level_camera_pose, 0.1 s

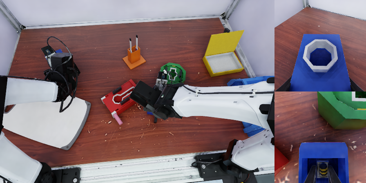R 85 596 250, 8 87 48, 99 0 -16, 19. L -328 569 397, -48 50 72, 83 0 55, 72. Camera 617, 0 90 44, 100 0 0
R521649313508587548599500484019 L418642349452550572583500555072

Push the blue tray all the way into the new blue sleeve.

R522643312502585552598507483019 L418642349452550572583500555062
